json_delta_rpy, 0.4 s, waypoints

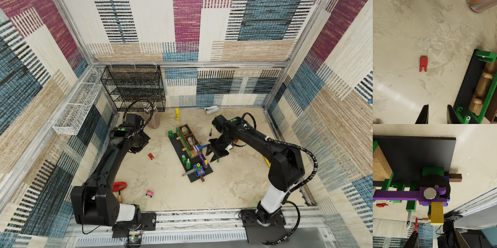R 256 -68 150, -22 46 -86, -90 -44 -1, 37. L 323 274 188, 39 -4 -92, 64 -70 30, 20. Camera -111 61 889, 62 -2 -78, -3 -100 0

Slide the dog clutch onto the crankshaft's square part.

{"right": {"position": {"x": -17.6, "y": 36.6, "z": 21.3}, "rotation": {"roll": -3.4, "pitch": -12.6, "yaw": 26.3}, "grip": 0.41}, "left": {"position": {"x": -0.1, "y": 0.0, "z": 0.0}}}
